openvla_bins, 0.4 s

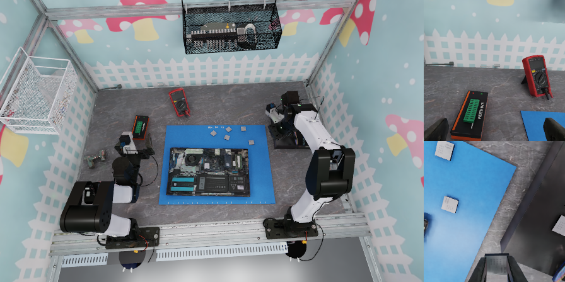R 273 -28 977, -10 28 96, 91 -37 20, 22. L -301 -17 924, 1 -86 51, 100 -3 -7, 94. Camera 948, 0 -47 -88

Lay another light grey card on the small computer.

165 126 151 127 153 176 0 128 128 128 128 128 128 255
